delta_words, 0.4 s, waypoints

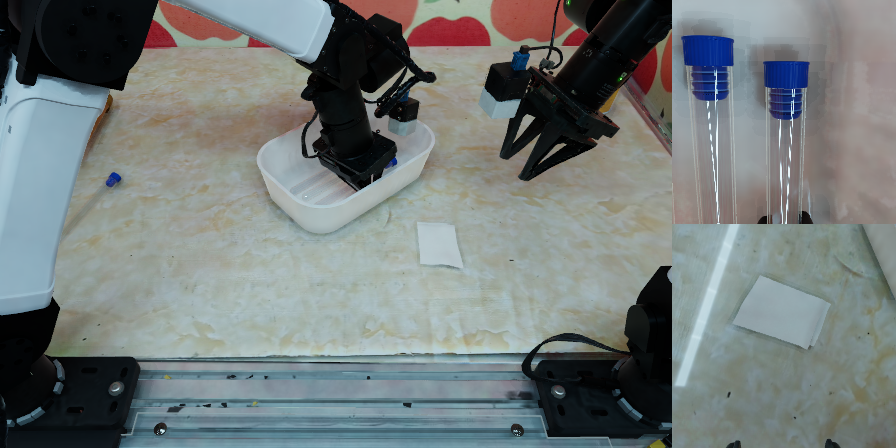R 217 359 433, -44 88 -14, -30 0 95, 38. L 46 466 497, 26 96 5, 65 -14 -75, 12. Camera 483, 0 74 68, 100 0 0

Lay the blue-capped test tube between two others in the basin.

R right 0 open 1 L right 1 up 1 away 1 tipaway 1 tipright 1 open 11
